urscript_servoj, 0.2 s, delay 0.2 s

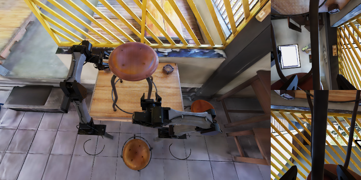R joints 88 72 77 -83 72 -106, 167 -111 334, 95 2 -32, -5 100 -7, 66. L joints 0 119 130 -89 71 -96, 407 150 334, 6 -94 -32, 100 3 9, 66. Camera -119 -40 942, 46 3 -89, 4 -100 -1
servoj([1.5314, 1.2595, 1.3453, -1.4555, 1.2557, -1.8413]) # right
rq_move(72) # right
servoj([0.0030, 2.0829, 2.2603, -1.5504, 1.2472, -1.6750]) # left
rq_move(71) # left

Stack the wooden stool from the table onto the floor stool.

servoj([1.4703, 1.2620, 1.3816, -1.3664, 1.2123, -1.9546]) # right
servoj([-0.0985, 2.0941, 2.2749, -1.3896, 1.2759, -1.8898]) # left
rq_move(72) # left
